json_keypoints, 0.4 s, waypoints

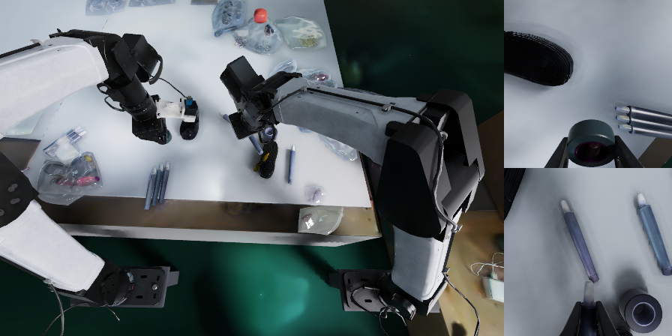R 408 23 66, 40 20 -89, 45 -89 0, 15. L 366 250 90, 3 0 -100, -97 -25 -3, 42. Camera 51 -3 554, 42 1 -91, 1 -100 -1
{"right": {"points": [359.7, -1.1, 172.7, 400.3, 39.1, 65.6, 416.3, 7.4, 65.7]}, "left": {"points": [361.8, 249.5, 210.2, 335.6, 242.2, 89.3, 395.5, 257.5, 91.2]}}

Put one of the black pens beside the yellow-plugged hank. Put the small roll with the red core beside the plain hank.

{"right": {"points": [308.2, 18.1, 169.7, 368.1, 43.1, 67.5, 372.1, 11.7, 67.1]}, "left": {"points": [419.6, 269.5, 195.7, 393.7, 261.3, 75.1, 450.1, 278.5, 76.3]}}
